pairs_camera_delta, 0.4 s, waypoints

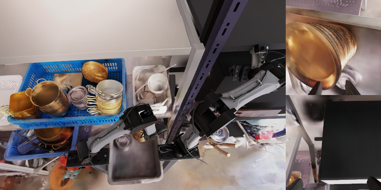R 439 -120 704, -4 -43 90, 100 -5 2, 92. L 34 262 1125, -6 16 99, 17 98 -15, 35. Camera 1307, 0 -53 -85

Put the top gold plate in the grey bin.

R: position x=+0 y=+0 z=+0 | L: position x=-8 y=+15 z=+28 rotation rx=-1.7 ry=-1.4 rz=+0.0 grip=+1
